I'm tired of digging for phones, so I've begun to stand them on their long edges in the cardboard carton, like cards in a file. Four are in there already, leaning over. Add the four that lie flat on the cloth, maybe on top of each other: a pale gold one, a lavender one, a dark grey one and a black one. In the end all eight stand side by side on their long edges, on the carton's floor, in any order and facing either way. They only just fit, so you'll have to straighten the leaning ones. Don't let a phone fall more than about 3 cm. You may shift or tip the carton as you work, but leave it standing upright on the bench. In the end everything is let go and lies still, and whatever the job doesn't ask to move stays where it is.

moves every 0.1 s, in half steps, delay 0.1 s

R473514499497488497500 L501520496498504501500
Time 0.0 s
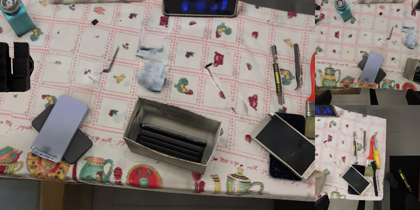C569 R566638320499589545600502497095 L430639324504589546600498494095

R447528496493474496500 L500540492493508502500
R439532496493470494500 L501544490493510502500
R433530494496466493500 L501540490497512503500
R431526495498464491500 L501538490499514504500
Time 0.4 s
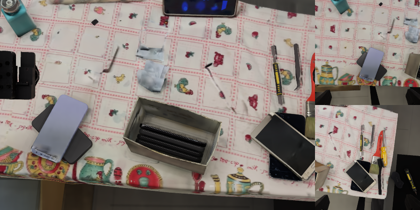C569 R559644320495592539600502508095 L431646322506591540600497492095

R437522497498466491500 L501532490499512504500
R436524499498464491500 L500536492499514502500
R434528498499464489500 L500540494499514502500
R438528498498466491500 L500538492499514502500
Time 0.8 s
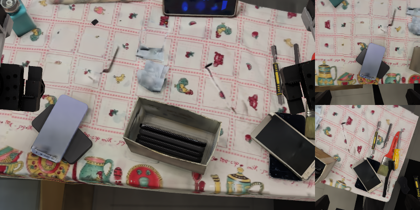C569 R546650318490594534596500528095 L431655320507593535599498486095

R437530497496464491500 L502538492499514502500
R434532500496464491500 L502538492499514502500
R437534501496466493500 L502536492498512501500
R434538500494464492500 L502538492498514501500
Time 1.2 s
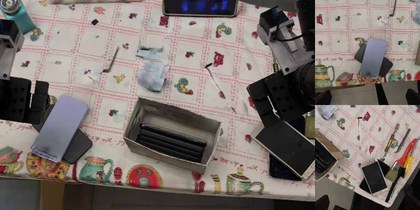C569 R536654317488595529590498544095 L431662318507595532598499481095

R434538500494464492500 L502540492498514501500
R435534501496466493500 L502538492498514501500
R434538498494464492500 L500540492498514501500
R430540497494462492500 L500542492498514501500
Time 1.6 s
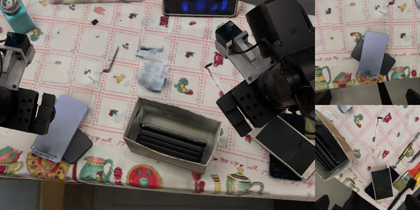C569 R525660316486596523581498559095 L431670316508596527597499475095

R434536498494464492500 L500540492498512501500
R432538498494462492500 L501540490498512501500
R430540497492460492500 L500542492498514501500
R435534497494464492500 L500540492498512501500
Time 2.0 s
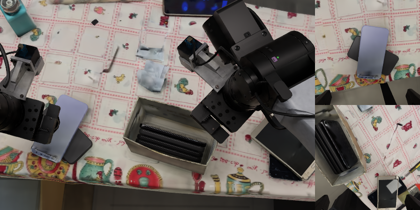C569 R514666315486598516568498573095 L431678314509597523595498470095

R430532497495462495500 L500544492496512501500
R429522501497462497500 L498542493495512503500
R429518501499464498500 L498544491493512502500
R448510502498472499500 L498530493495510503500
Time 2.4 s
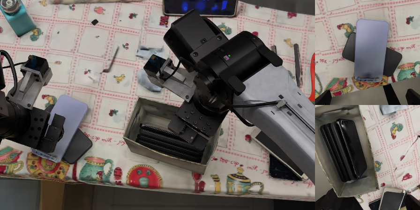C569 R504673314489599508554499584095 L432685312510598520593498464095

R457510498498476499500 L497526495496508501500
R463506498498478499500 L499522496498508501500
R459506497498478499500 L500526492496506501500
R462508496496480501500 L498524491494506500500
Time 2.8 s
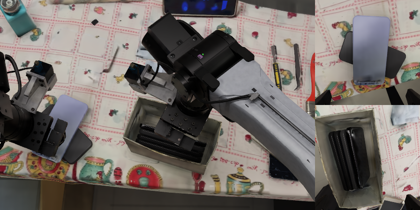C569 R498676314490599506545499589095 L432689312510598518592498461095

R468506497496482501500 L498518491494506500500
R472504496496484501500 L500516494496506501500
R471502494496484501500 L498516491496504501500
R471502492496484501500 L499516489494504500500
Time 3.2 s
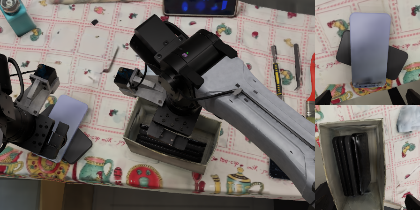C569 R495678315491599504539500592095 L432692312510598517591498459095

R472502490496484501500 L499516489494504500500
R478502490496488501500 L500514492494504500500
R482500491495490503500 L500510492
R486498492497492503500 L500506492
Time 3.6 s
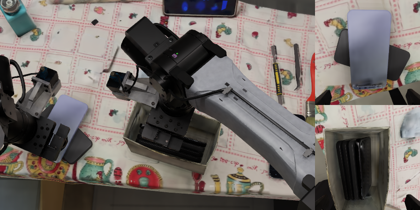C569 R492679314491600503536500593095 L431694311509598516591498458095

R488496492497494503500 L500504492
R487496494497494503500 L501504490
R488496492498494501500 L501504490
R489496493498494501500 L500504492
R496498493 L500504492
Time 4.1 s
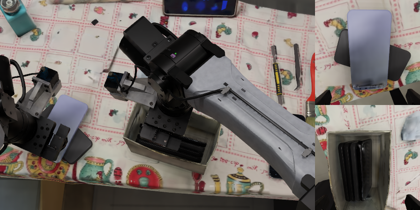C569 R491679314490599503534501594095 L431694311509598516590498457095

R502500494 L500504492
L500502494
L501500496
hold
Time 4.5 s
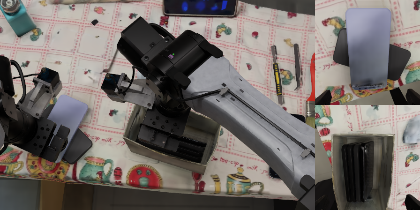C569 R490678314489599503533501594095 L431694311509598515590498457095

hold
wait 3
R499512489
R499524475499502498500
R495536465501504498495
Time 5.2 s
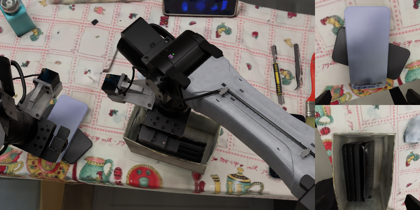C569 R490679313490599502532502595095 L432694311510599514590497457095

R492538462502504501495
R493530481507506504500 L499530502
R492518500511508507500 L500560506
R492524512512508510500 L501570504
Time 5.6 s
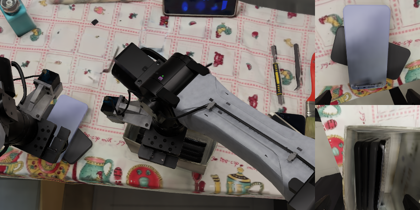C569 R490687307493600498531504595090 L432696310510599513590497457095

R492532514512506510500 L498558514
R494548513511506507495 L497534524512500503500
R496556515511506507495 L497522526513500504500
R499560512507504504500 L498514522510500503492
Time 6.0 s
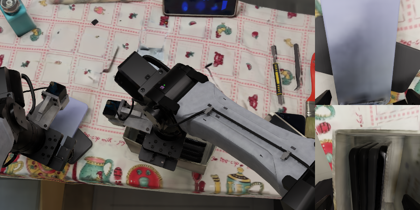C569 R489694308490599501532503595086 L432706309510599511590496457095

R502558509506504502500 L497508518508500502492
R502546509504504501500 L498506514506500500500
R505542504 L499504510504500499490
R508536502502504499500 L502502507504500499490
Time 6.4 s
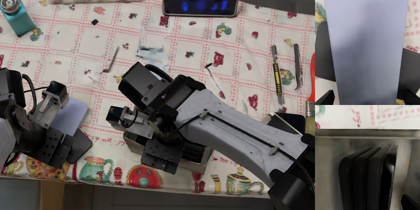C569 R489701307489599501532502595085 L431707310509599513590497457082

R512534501501506496500 L502502507504500499495
R512526501501506496500 L502500507504500499460
R515524500500504494500 L502500507504500499460
R516522502500504494489 L502498507502500499460
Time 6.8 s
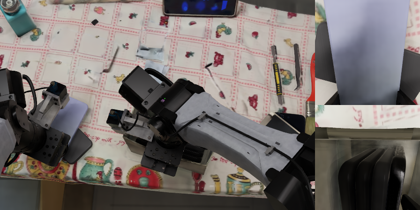C569 R489703307489599501532503595085 L431708310509599513590497457066

R515520504499504496489 L503498505502500499460
R515518500501504496482 L503498505502500499460
R512514495501504496487 L503498505
R509512484499504496481 L503498505
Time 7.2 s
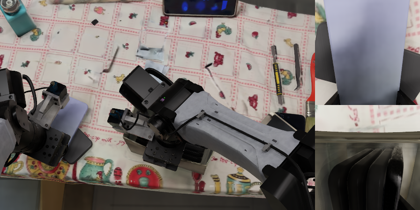C569 R489704308490599501533502595066 L431708310509599513590497457066

R508512477499504496486 L503498505
R510514480499504498480 L501498504
R511512482499504498487 L501498504
R512510485499504498492 L501498504
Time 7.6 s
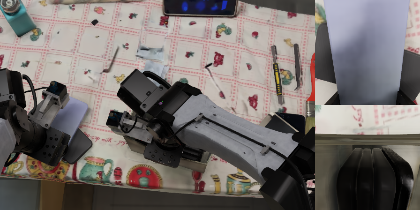C569 R489704307490600502532502595046 L432708310510599513590497457066

R512512487499504498493
R512512487499504498493
R512512487499504498493
R512510487
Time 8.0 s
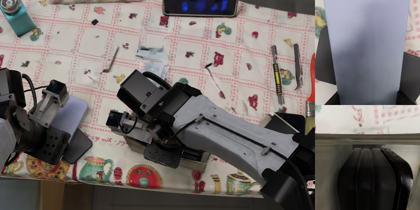C569 R489704307490599502532501595046 L432708311510598515590497457066

R512510487
R512510487
R512510487497504497490
R512510487497504497490
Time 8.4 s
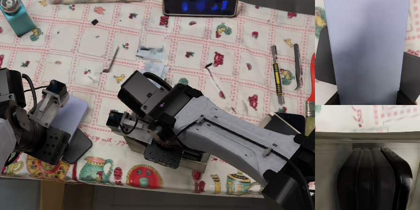C569 R489704307490599503533501595046 L432708311510598515590497457066

R512510487497504497504
R512510487497504497514
R512510487495504496514
R511508489497502497509
